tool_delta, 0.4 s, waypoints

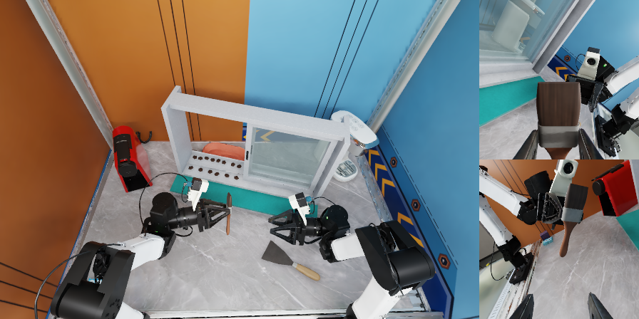R 127 740 325, -100 0 2, 2 46 89, 48. L -22 710 363, 96 6 26, 24 -59 -77, 36. Camera 901, 3 78 62, 100 -3 0

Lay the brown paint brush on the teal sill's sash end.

R501499503501499500499 L520531538479502515464
